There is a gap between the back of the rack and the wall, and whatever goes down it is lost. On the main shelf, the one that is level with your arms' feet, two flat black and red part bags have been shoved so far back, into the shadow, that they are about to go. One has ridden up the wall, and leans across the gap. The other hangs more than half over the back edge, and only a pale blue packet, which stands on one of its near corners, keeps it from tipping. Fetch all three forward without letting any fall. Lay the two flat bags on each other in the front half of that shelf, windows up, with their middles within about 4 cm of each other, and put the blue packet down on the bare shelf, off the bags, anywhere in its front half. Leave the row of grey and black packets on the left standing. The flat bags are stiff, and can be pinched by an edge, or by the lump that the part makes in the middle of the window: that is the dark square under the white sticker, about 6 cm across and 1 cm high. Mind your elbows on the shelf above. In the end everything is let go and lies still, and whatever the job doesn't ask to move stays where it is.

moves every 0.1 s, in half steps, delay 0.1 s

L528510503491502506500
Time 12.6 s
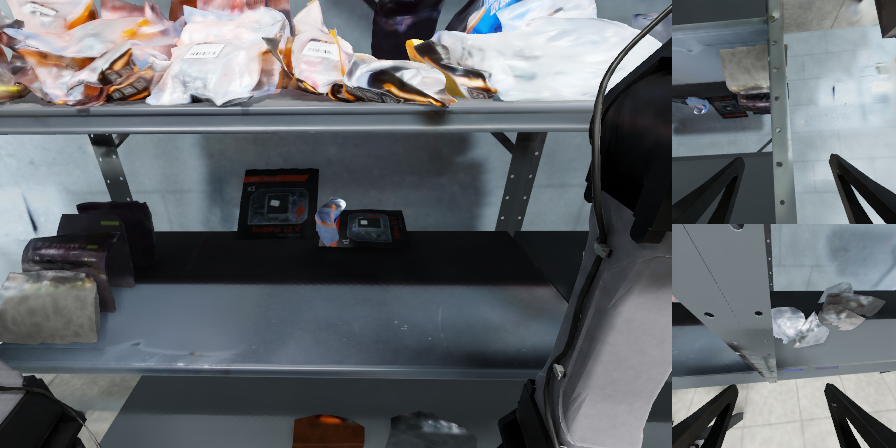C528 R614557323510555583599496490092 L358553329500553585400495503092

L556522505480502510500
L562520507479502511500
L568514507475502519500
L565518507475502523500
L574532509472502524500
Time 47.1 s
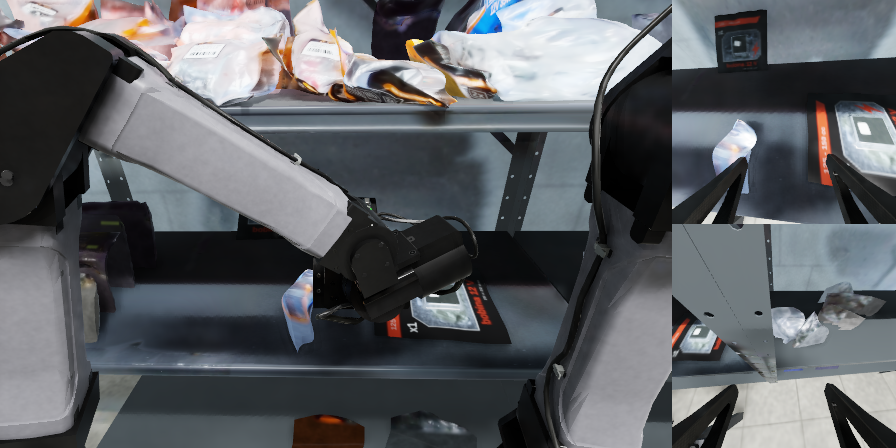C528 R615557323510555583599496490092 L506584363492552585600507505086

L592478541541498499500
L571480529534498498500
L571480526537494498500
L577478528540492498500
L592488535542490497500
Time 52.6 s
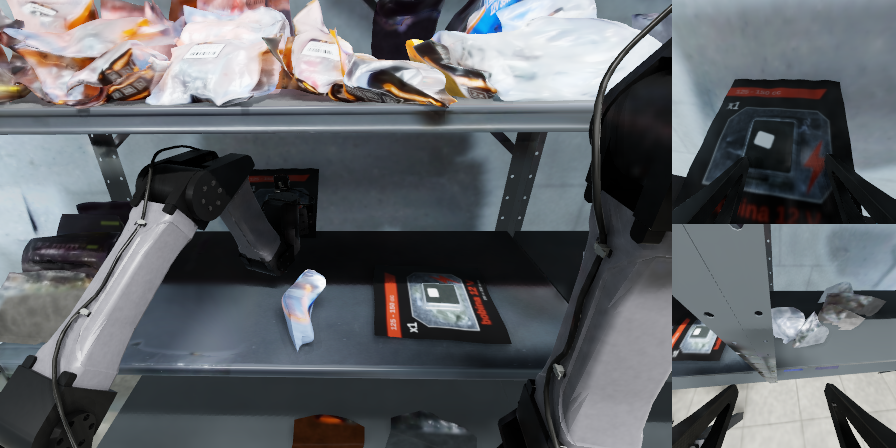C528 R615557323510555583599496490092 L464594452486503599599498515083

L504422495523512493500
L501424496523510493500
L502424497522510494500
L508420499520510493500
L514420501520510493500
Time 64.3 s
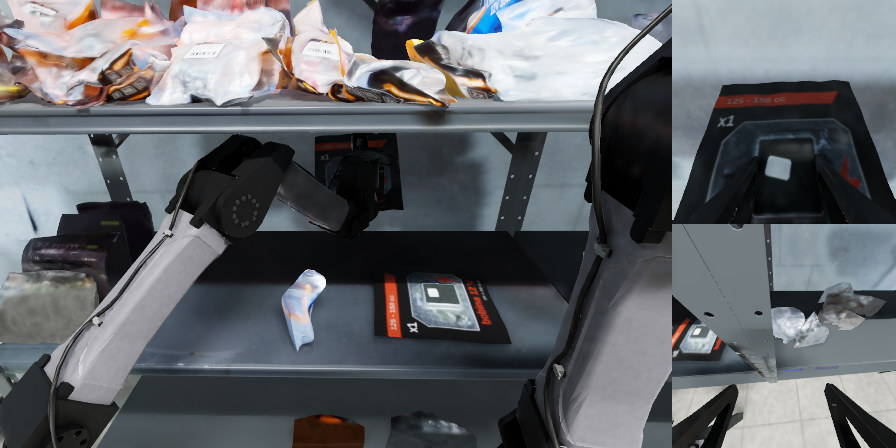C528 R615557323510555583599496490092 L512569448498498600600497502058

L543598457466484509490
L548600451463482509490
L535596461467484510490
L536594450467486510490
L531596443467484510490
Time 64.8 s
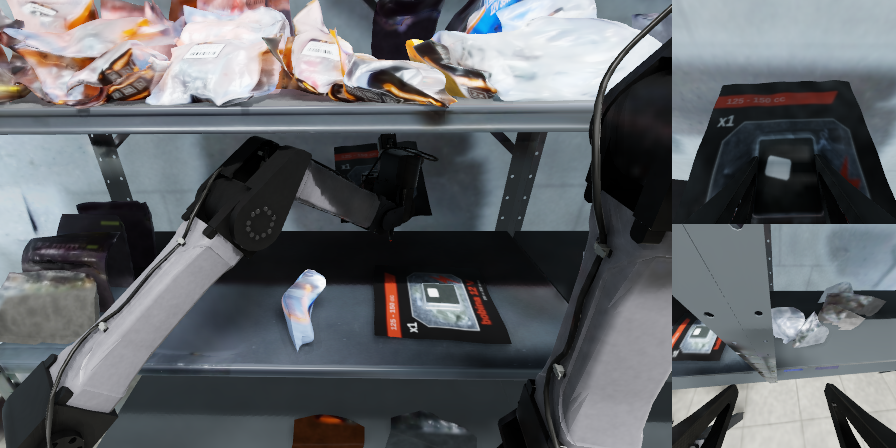C528 R615557323510555583599496490092 L525572439494510599600496506058

L534594436466482512490
L523588447472486514490
L522588439472486514490
L517592432473486515490
L520586422472484514490
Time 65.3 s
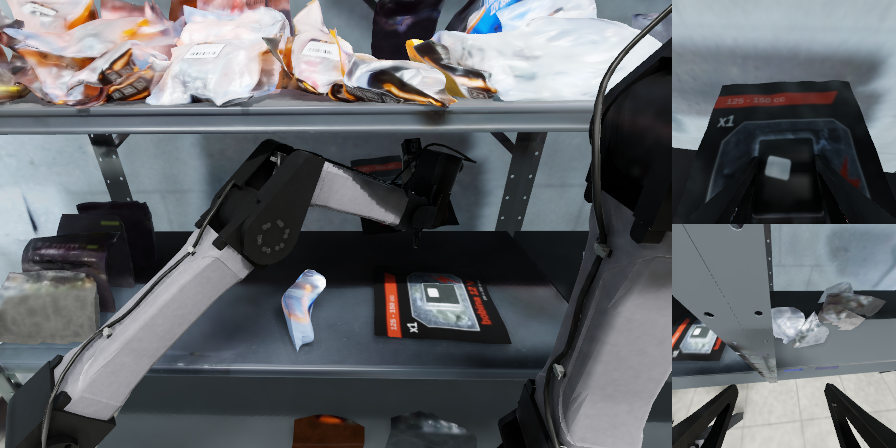C528 R615557323510555583599496490092 L534575430492520598599495509058

L509580436476486515490
L509582429477488517490
L503586424475488519490
L502584416475486519490
L494578432480486520490
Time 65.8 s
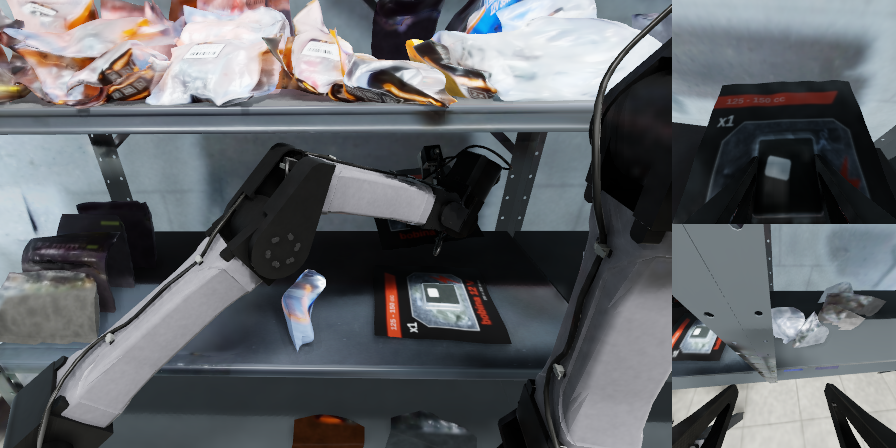C528 R615557323510555583599496490092 L542577417492529595599493511058

L492580426481488521490
L486584419480488523490
L485584411477488523490
L483580404479488521490
L479580399477490523490
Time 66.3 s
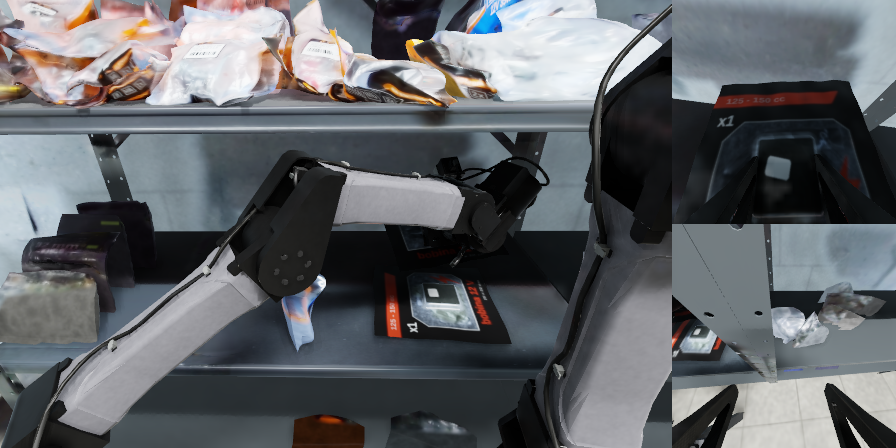C528 R615557323510555583599496490092 L548580403493538592599491511058

L471582413479490524490
L463582416479490524490
L461580422480490523490
L459578438482490524490
L458580443483492525490
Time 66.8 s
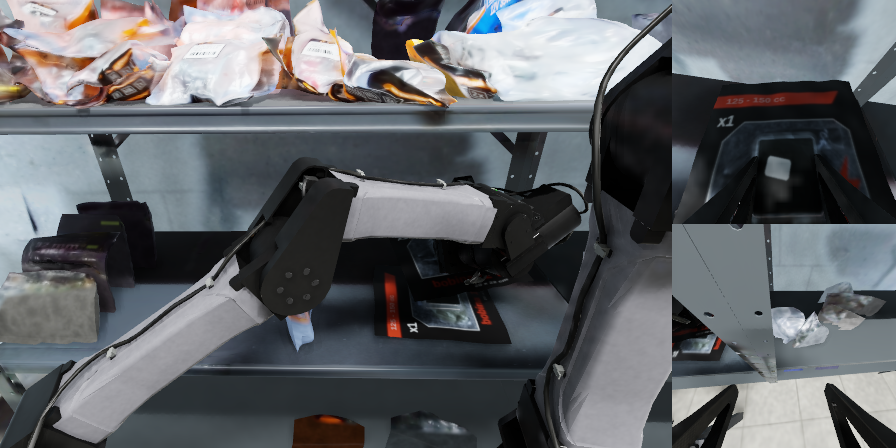C528 R615557323510555583599496490092 L550586388492546588599491513058

L456582449483492525490
L454584455485492526490
L452578464485492529490
L451580472486494532490
L451582478486496532490
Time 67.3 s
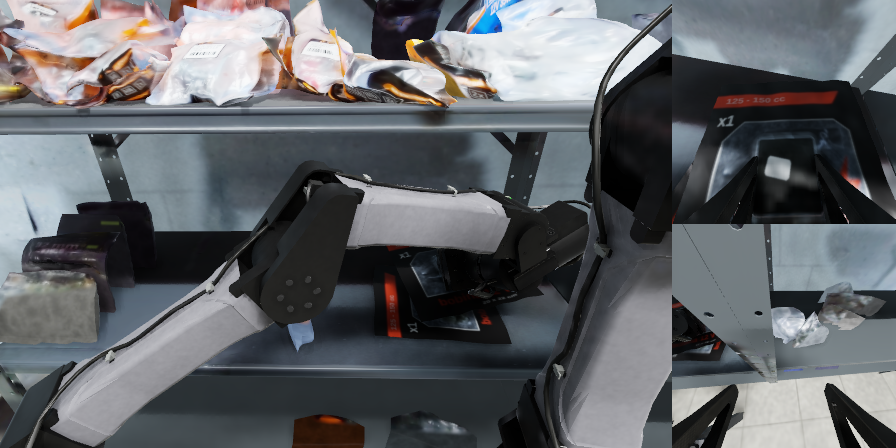C528 R615557323510555583599496490092 L550589381493552585598488515058

L452584481486496532490
L452586481486496532490
L452580484487496530490
L449582484487496533490
L449586484487496533490
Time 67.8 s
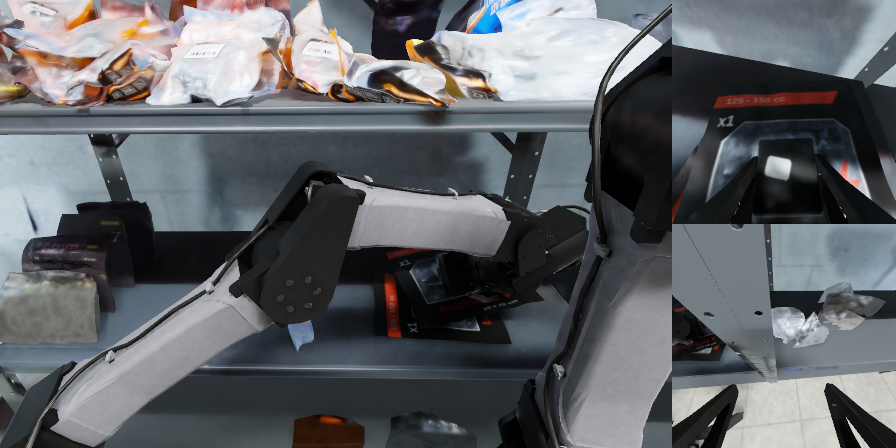C528 R615557323510555583599496490092 L550592380494555583598488515058

L451580485488496531490
L450578487488496531490
L450574487490496533490
L451570488491496531490
L453566486494496531490
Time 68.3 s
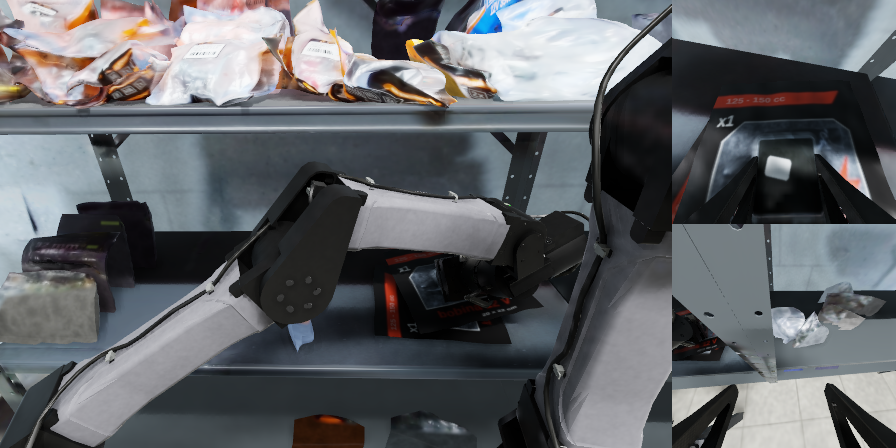C528 R615557323510555583599496490092 L550595379494558581598489515058

L451566488494496531490
L456558489495496529490
L465536493497496523490
L472514497499496517490
L475512496498498516490
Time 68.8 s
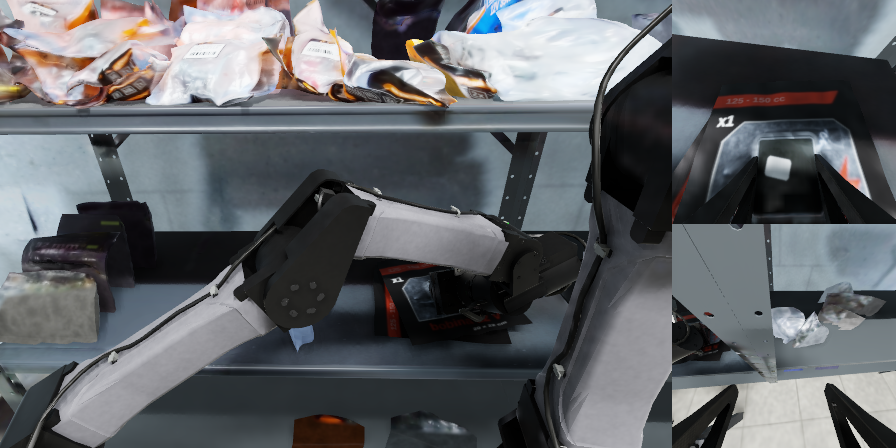C528 R615557323510555583599496490092 L547601378489558580599496517058

L481512495497498513490
L486510495497500510490
L490510497497500508490
L492508497497500508490
L494508498497502508490
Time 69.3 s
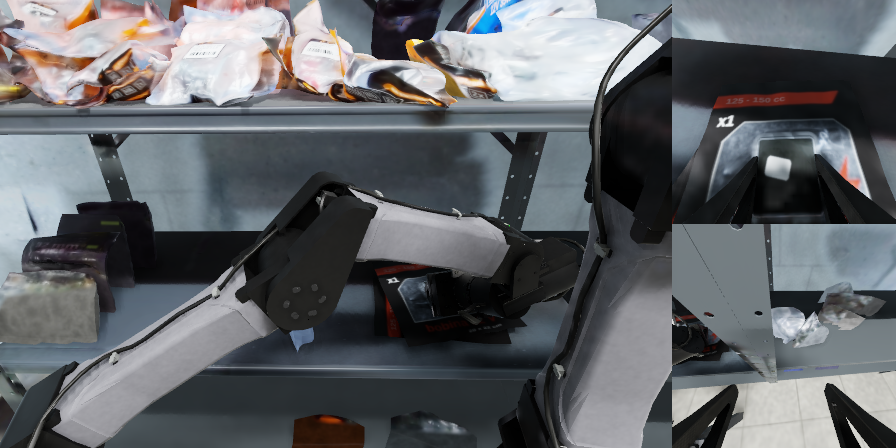C528 R615557323510555583599496490092 L545602378486558580598499518058

L494506498498502506490
L494506498496502505490
L494506498496502505490
L494506498496502505490
L494506498496502505490
L494506498496502505490
L494506498
L494506498
L497506498
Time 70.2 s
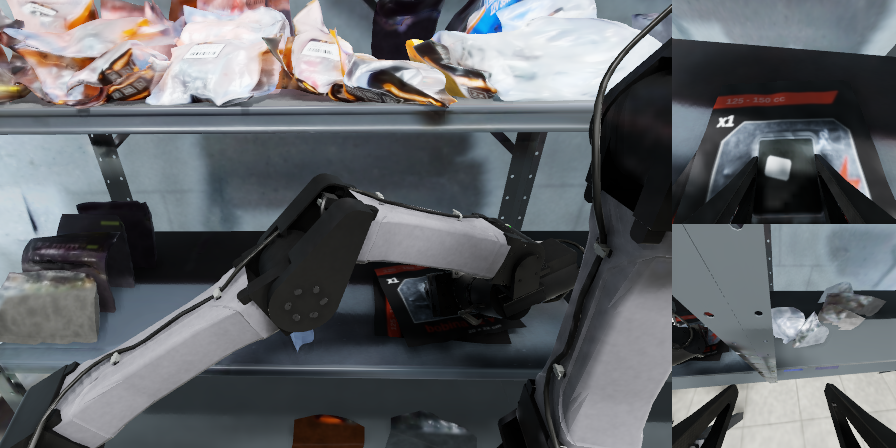C528 R615557323510555583599496490092 L545602378485557581598500518058

L496506499
L497506498
L495506496496502505526
L497506498495502504526
L497506498496502502522
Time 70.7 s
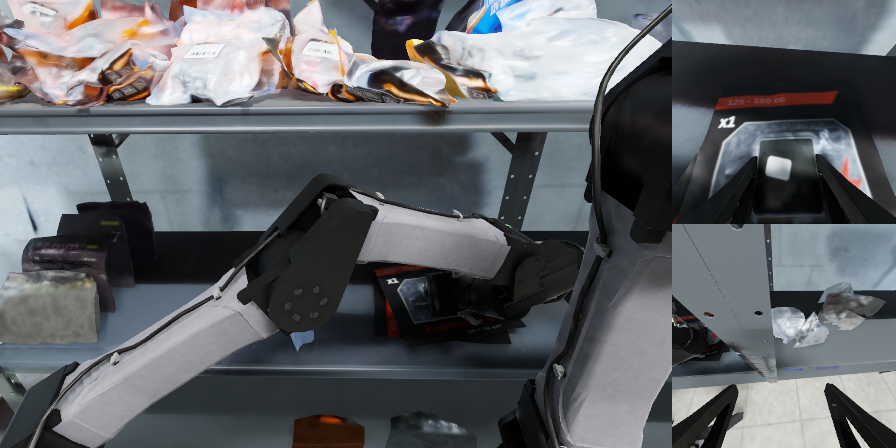C528 R615557323510555583599496490092 L544602378484557581598503518071

L511502499496500492500
L511502499496500492500
L511502499496500492500
L512480491496502492500
L513458483496502492500
L512432461496504492500
L509408439499506492500
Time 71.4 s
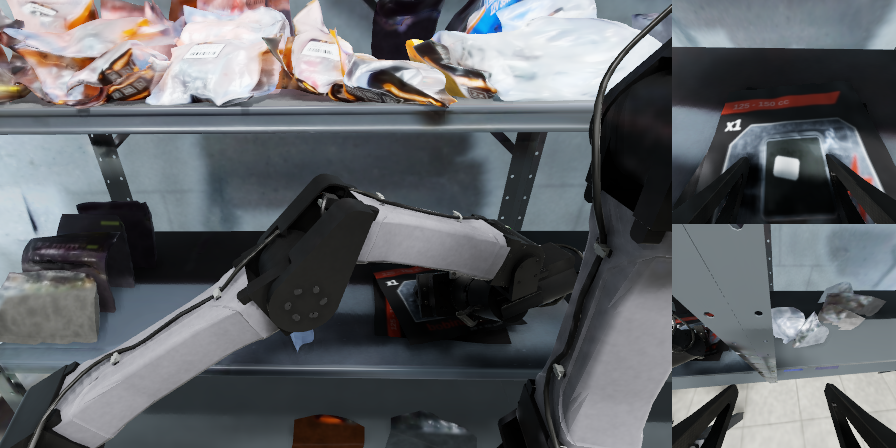C528 R615557323510555583599496490092 L543602377482557580598506517082

L506398429500506490500
L508392423503506490500
L512398451509500484500
L509410482513496480500
L510418500513494477500
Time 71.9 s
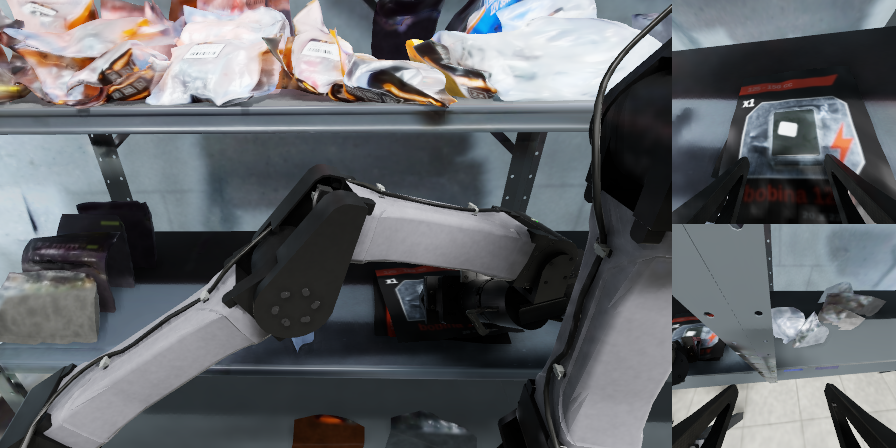C528 R615557323510555583599496490092 L543597364483562577598514510082

L513420510515494474500
L514420511515494474500
L516418512515494474500
L513424513515494477500
L511440511515496481500
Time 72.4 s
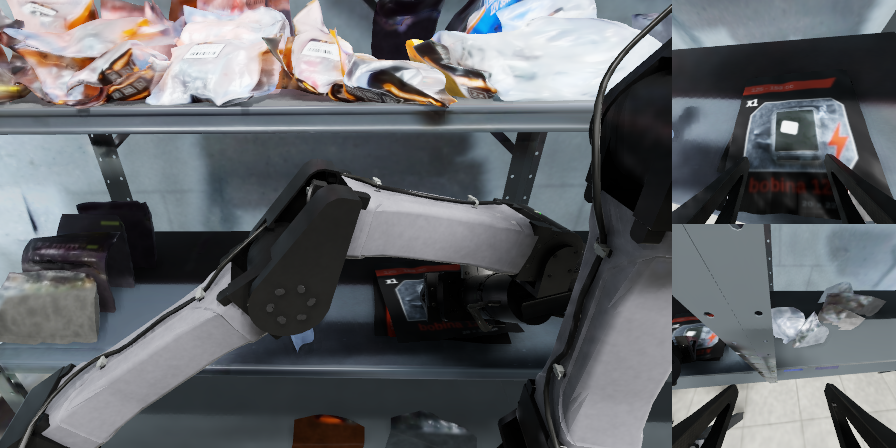C528 R615557323510555583599496490092 L543592364485562577599508512082

L510462510511498489500
L507484508509498494500
L508498506
L508504503
L506510502
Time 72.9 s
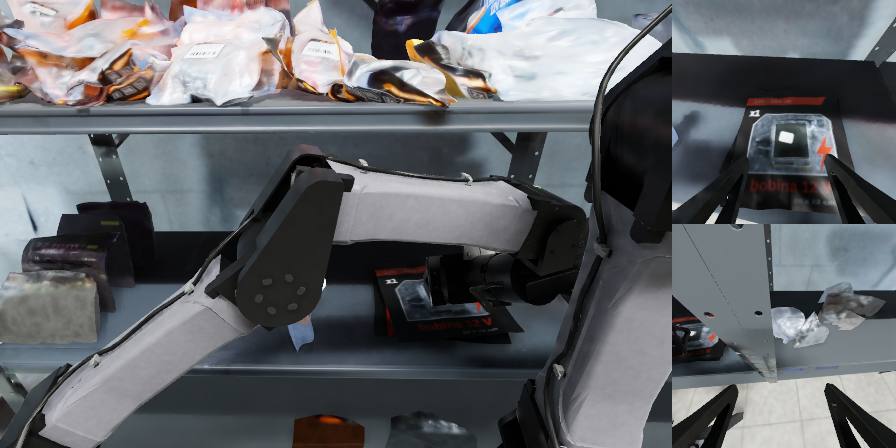C528 R615557323510555583599496490092 L544585365487558580599502514082

L503516500
L503518500
L501518498
L501518498
L500516497
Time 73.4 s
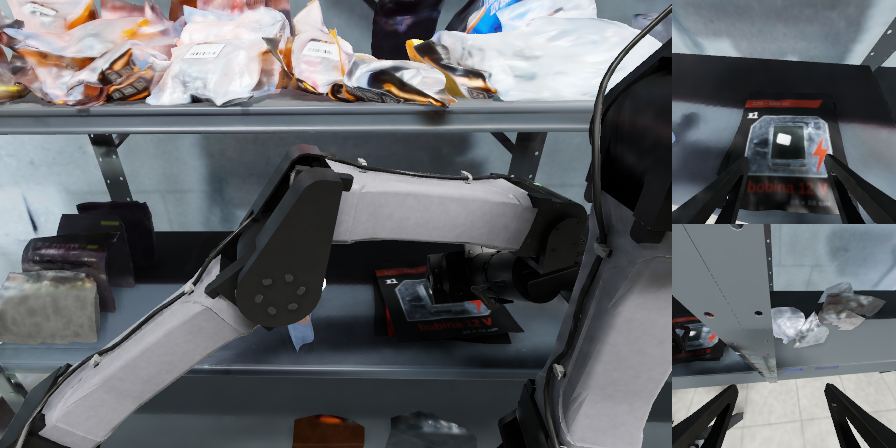C528 R615557323510555583599496490092 L544585366488558581599501514082

L498516499
L498516499
L498512499
L498508499
L498506499
L498504499
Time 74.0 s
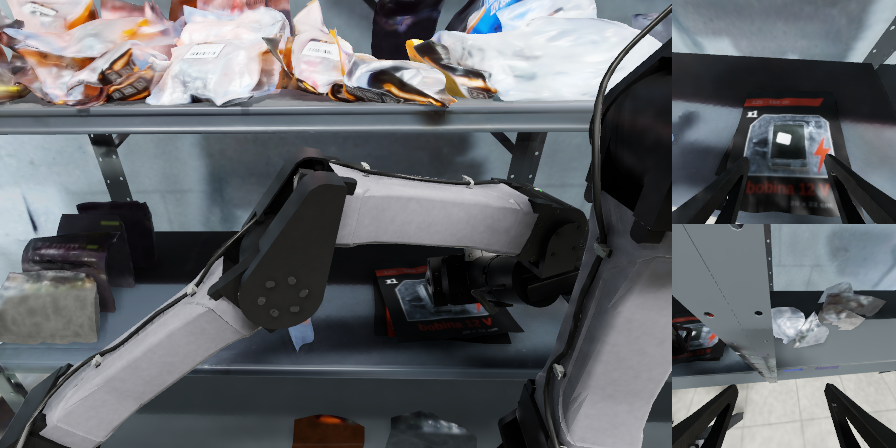C528 R615557323510555583599496490092 L544586366488558580599501514082

hold
hold
hold
hold
hold
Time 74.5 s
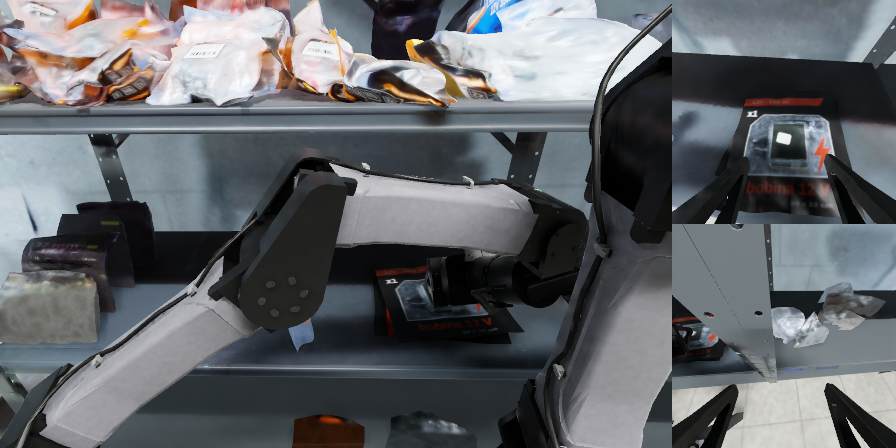C528 R615557323510555583599496490092 L544587366488558580599501514082

hold
hold
hold
hold
hold
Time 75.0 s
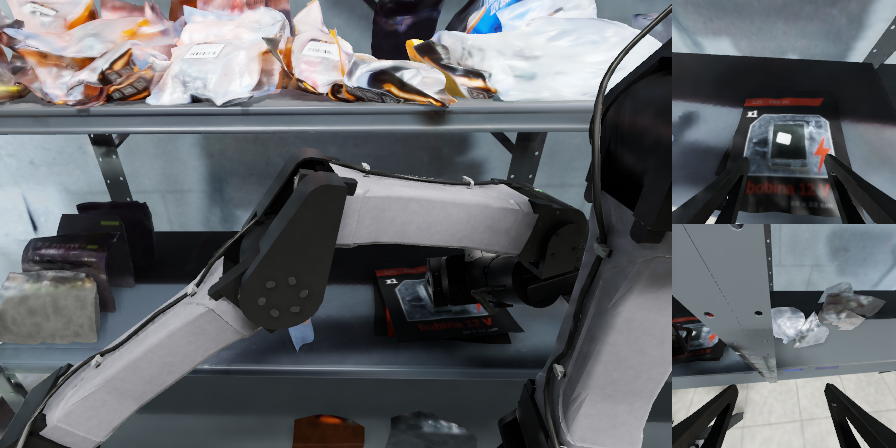C528 R615557323510555583599496490092 L544587366488558580599501514082

hold
hold
hold
hold
hold
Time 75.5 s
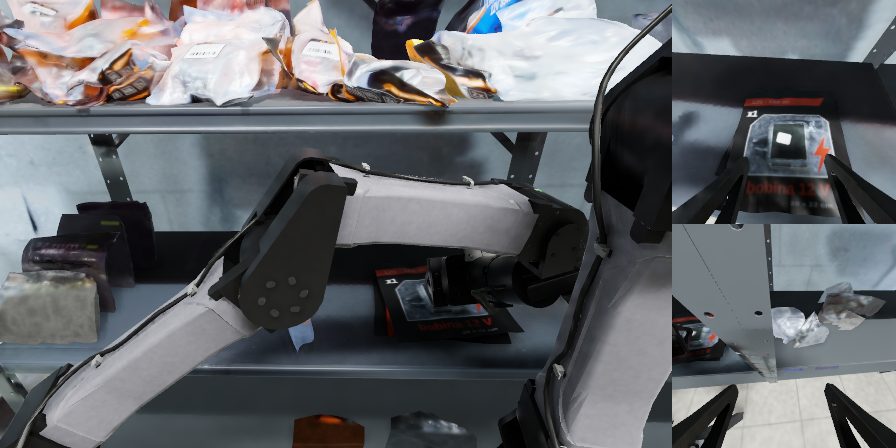C528 R615557323510555583599496490092 L544587366488558580599501514082

done
